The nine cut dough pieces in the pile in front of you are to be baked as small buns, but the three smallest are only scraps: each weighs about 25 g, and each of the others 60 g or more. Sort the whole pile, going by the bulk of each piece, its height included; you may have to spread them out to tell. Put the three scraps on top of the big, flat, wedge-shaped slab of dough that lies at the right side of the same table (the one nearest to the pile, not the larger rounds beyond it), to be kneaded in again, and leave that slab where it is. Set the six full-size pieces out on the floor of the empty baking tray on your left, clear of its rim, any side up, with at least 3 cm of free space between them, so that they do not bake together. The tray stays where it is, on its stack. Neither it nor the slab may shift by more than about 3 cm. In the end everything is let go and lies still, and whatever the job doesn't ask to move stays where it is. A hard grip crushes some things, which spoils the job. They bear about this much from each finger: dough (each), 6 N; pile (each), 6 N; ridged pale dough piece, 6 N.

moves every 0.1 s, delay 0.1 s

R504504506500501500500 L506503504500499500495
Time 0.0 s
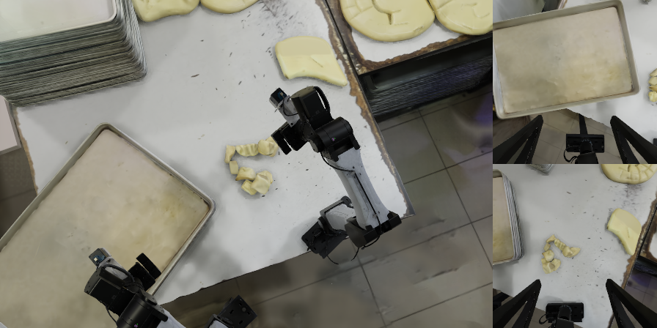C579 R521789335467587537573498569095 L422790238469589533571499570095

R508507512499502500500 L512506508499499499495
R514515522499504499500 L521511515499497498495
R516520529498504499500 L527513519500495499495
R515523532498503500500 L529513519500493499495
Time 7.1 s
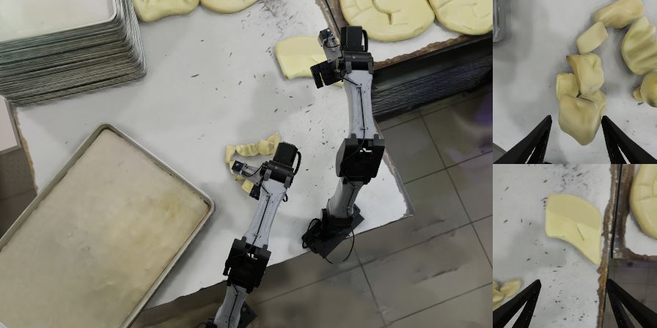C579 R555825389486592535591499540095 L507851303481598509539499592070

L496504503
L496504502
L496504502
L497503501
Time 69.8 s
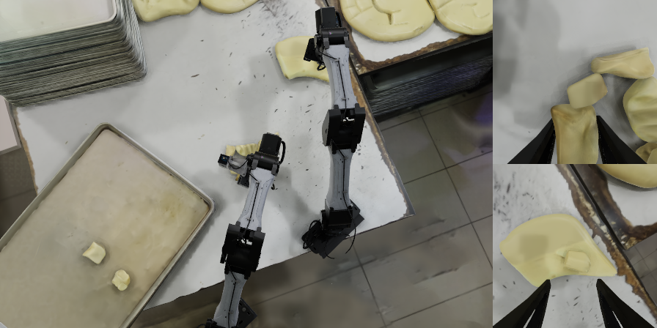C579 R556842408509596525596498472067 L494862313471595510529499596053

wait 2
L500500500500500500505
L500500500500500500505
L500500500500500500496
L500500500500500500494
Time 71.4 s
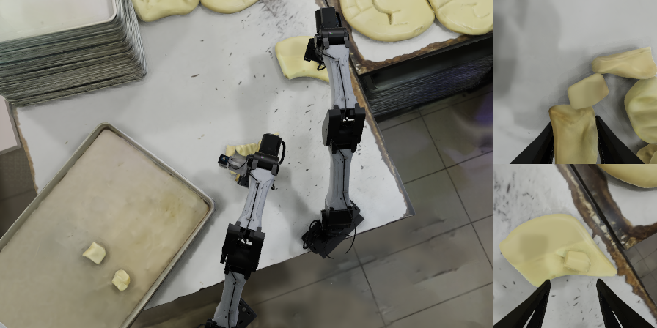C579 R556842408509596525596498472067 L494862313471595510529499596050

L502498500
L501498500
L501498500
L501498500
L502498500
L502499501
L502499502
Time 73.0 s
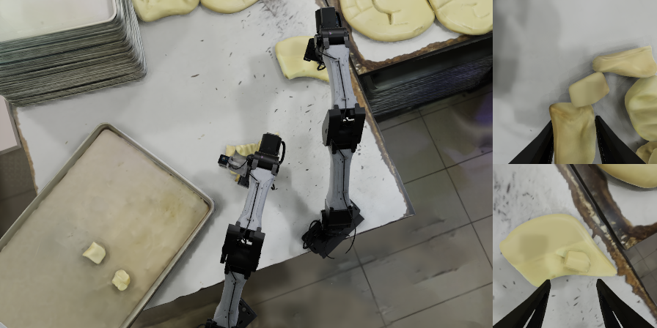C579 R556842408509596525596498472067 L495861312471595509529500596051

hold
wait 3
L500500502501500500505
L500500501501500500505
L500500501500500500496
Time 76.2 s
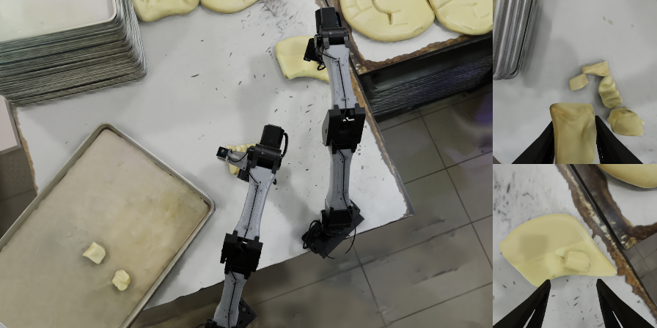C579 R556842408509596525596498472067 L494842314470595511529498596048

L502498500
L502500501
L502501501
L502501502
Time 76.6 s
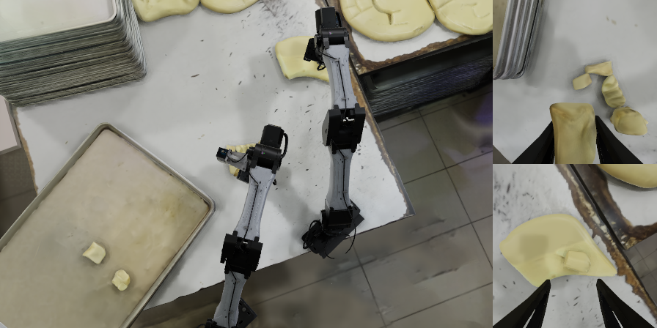C579 R556842408509596525596498472067 L494841313470595509529500596048

L502501502
L502501502
L502500501
L502500501
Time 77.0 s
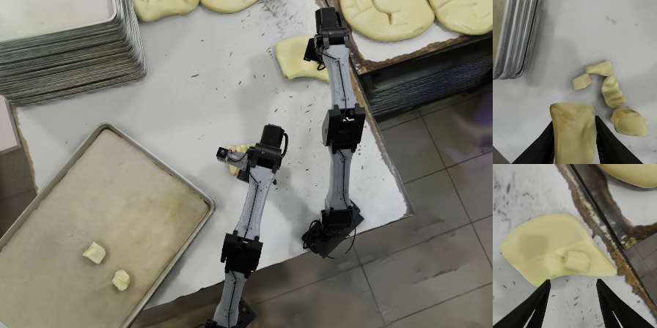C579 R556842408509596525596498472067 L494842313470595509529500596048

hold
hold
hold
R495501494500498500495 L494500497
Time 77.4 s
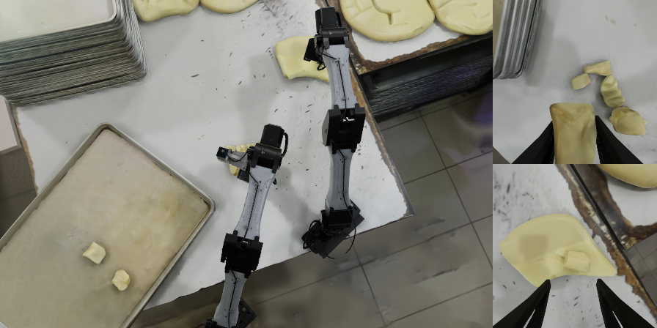C579 R556842408509596525596498472067 L495842313470595510529500596048

R490501487500497500495 L486499494
R481501476500495500495 L473497490
R473493471502493501495 L461487489503500499500
R470487472505493501495 L456475492507500498500
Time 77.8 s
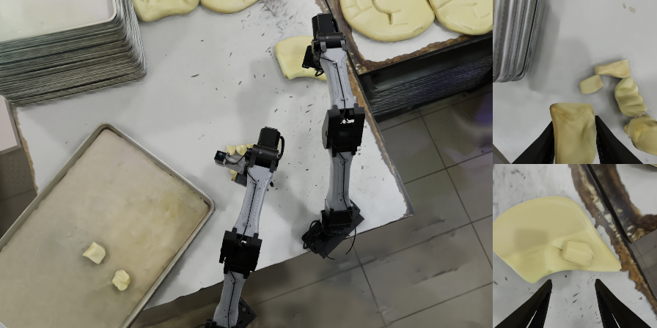C579 R553846402509598520597497474062 L491847309470595503530507595048

R469486474506493501495 L455470494510501498500
R470491473505493501495 L458473494509502499500
R472495472503494501495 L460480493507502499500
R472497470503494501495 L460484493506503499500
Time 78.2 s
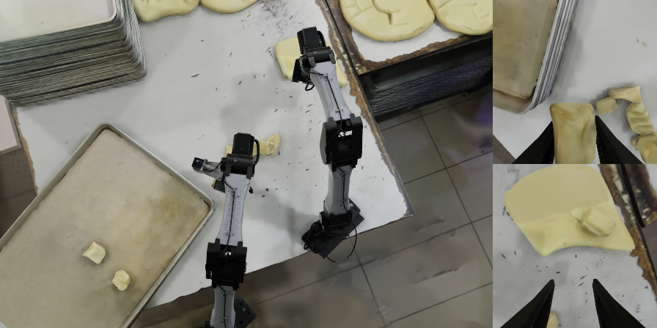C579 R543844391506597522599497484056 L476843305471595504528504596048

R472497469503495501495 L459485491506503500500
R473496469503495501495 L459483490506503500500
R473495469503495501495 L459481491506502500500
R473496469502495501500 L458480491507502500500
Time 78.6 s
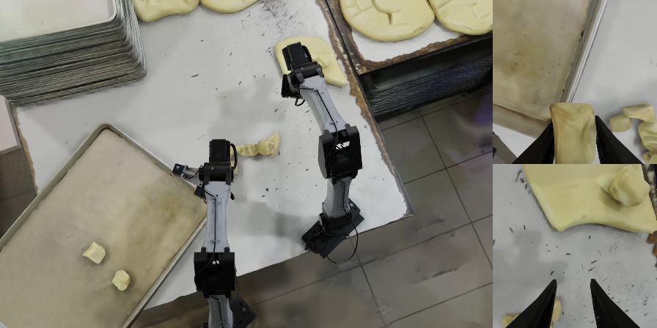C579 R533844380504597523600498492049 L463842300471596504528504596048

R474498468502495501500 L458482490506503500500
R474499467502495500500 L458484488505503500500
R475499466501496500500 L458484489506503501500
R475499467501496500500 L460485489506503501500
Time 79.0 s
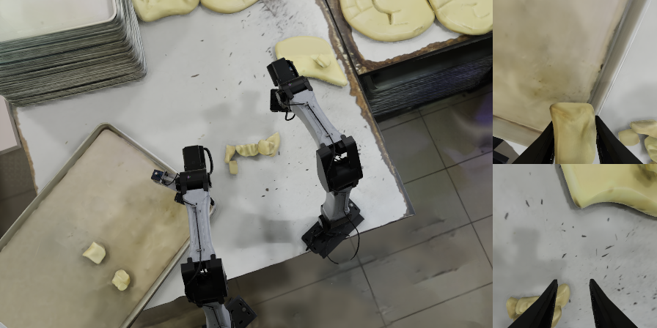C579 R524844369502597523600498500047 L449841295472596504527503596048

R476499467501496500500 L459486488505503501500
R477500465501496500500 L458486489506503501500
R477500465501496500500 L458487489506503502500
R477500465501496500500 L459488488506504502500
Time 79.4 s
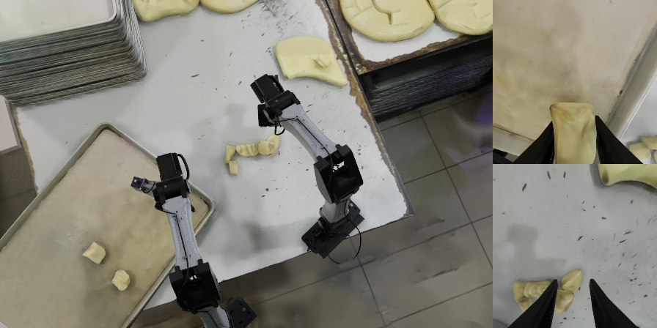C579 R514844357500597522600498508047 L436841290473596504527504596048

R477500466501496500500 L459488489506504502500
R478501466501497500500 L459488490506504502500
R478501466501497500500 L458488490506503502500
R478501465501497500500 L457489490505503503500
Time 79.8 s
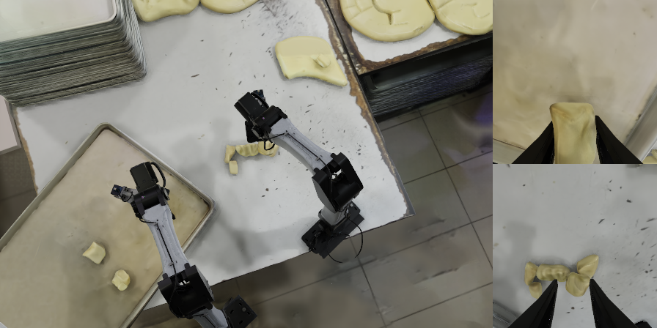C579 R505844346498597522599499516047 L422841284474597504527503596048

R479501466501497500500 L458489491505504503500
R479503465501497500500 L456491493505504503500
R480505465500497499500 L455493494506504503500
R480505466500497499500 L454497495505503503500
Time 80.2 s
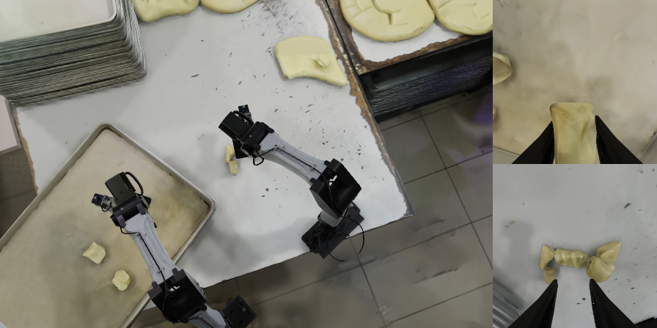C579 R496844334496597522597499523047 L410840278474597505527502596048

R480507467500497499500 L462508497504503502500
R481511467500497499500 L469515500504503502500
R483512471500498498500 L478517503504503503500
R490513480 L485515505504503503500
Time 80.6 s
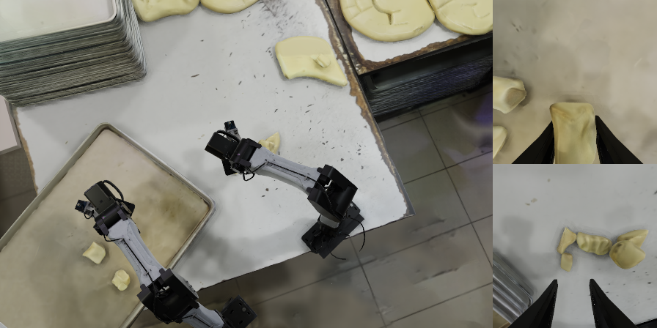C579 R486844321492597521595501531047 L399844275475597506528501596048

R497513489500501497500 L491515504504502503500
R501509497501502498500 L493510504504501502500
R503507500 L493505504503501502500
R504507500 L492501504503500502517
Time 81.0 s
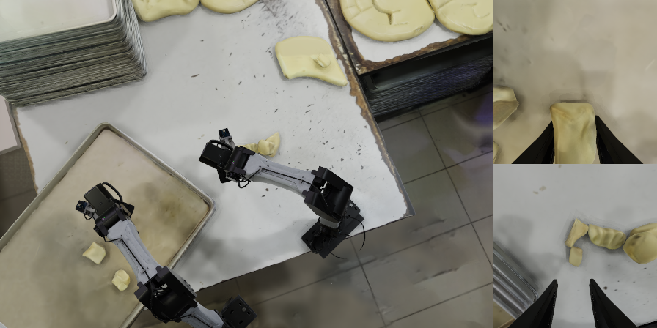C579 R484846319492597521595501531047 L398848275475597507529501596048

R504508499 L493500504503500502517
R505508499500501497500 L493499503503500502510
R505508499500501497500 L493499503503500502500
R505507499 L494499503503500502500
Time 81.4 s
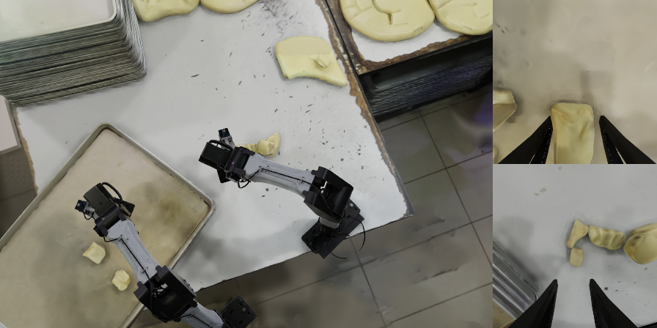C579 R484846319492597521595501531047 L397848276474596508530500595064

R504506499 L497500501
R502503499
L502501499
L504493498
